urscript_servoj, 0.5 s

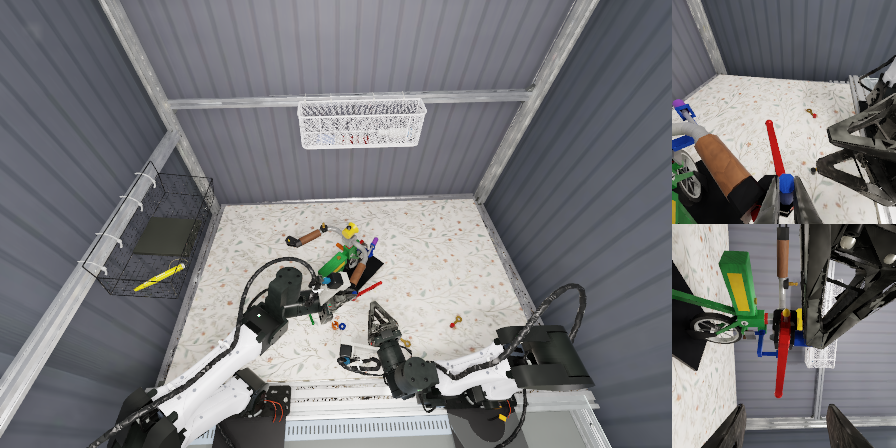R joints 90 87 23 73 75 -102, 163 -22 209, 97 25 5, -6 2 100, 56. L joints -37 56 34 3 37 15, 195 33 234, 26 -93 -26, -97 -25 -6, 11. Camera -118 74 898, 64 -1 -77, -3 -100 -1
servoj([1.5662, 1.5130, 0.4057, 1.2719, 1.3053, -1.7748]) # right
rq_move(101) # right
servoj([-0.6407, 0.9773, 0.5956, 0.0507, 0.6379, 0.2587]) # left
rq_move(225) # left

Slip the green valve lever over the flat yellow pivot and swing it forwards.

servoj([-0.6244, 0.9555, 0.5982, 0.0096, 0.6617, 0.2730]) # left
rq_move(152) # left
